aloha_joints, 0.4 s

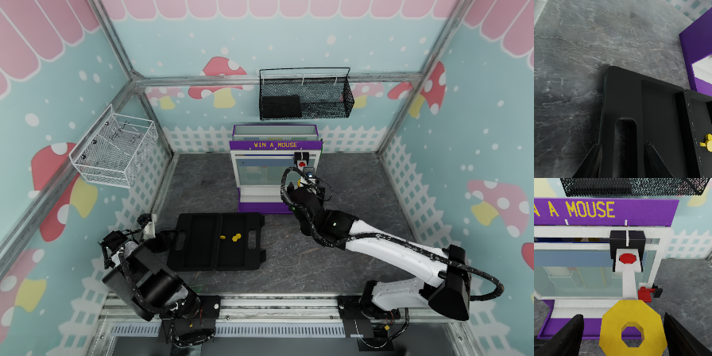R joints 58 76 64 -18 54 25, 310 -76 292, 95 -1 -31, -1 -100 0, 69. L joints 54 77 32 -29 50 34, 238 415 70, 74 -29 -61, 3 -89 46, 37. Camera -126 37 881, 62 1 -78, 0 -100 -1
[0.942, 1.341, 0.563, -0.506, 0.878, 0.590, 0.40, 1.004, 1.333, 1.118, -0.322, 0.936, 0.441, 0.76]

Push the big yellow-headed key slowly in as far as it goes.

[0.942, 1.341, 0.563, -0.506, 0.878, 0.590, 0.39, 1.006, 1.316, 1.111, -0.312, 0.941, 0.434, 0.76]
